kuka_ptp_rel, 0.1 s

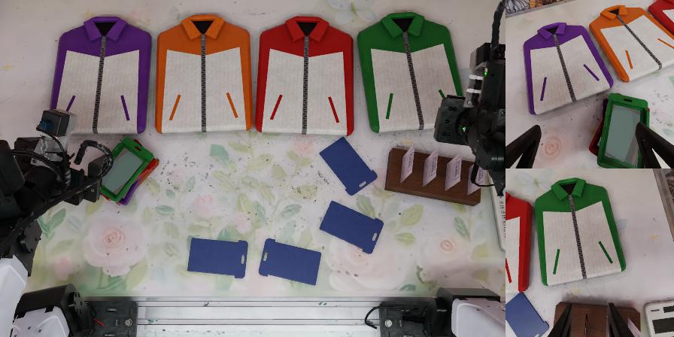R joints -1 71 49 -32 3 5, 326 -322 150, 59 -8 -80, -13 -99 0, 33. L joints 12 50 23 -15 22 23, 272 299 118, 75 -21 -62, -32 -94 -7, 91. Camera 1 -2 872, 30 1 -95, 0 -100 -1

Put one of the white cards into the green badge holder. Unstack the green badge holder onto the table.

R: PTP_REL {A1 -0.16, A2 0.73, A3 1.38, A4 -2.34, A5 -0.19, A6 0.01}
R: GRIP(32.4)
L: PTP_REL {A1 0.28, A2 0.41, A3 0.62, A4 -2.15, A5 0.43, A6 1.85}
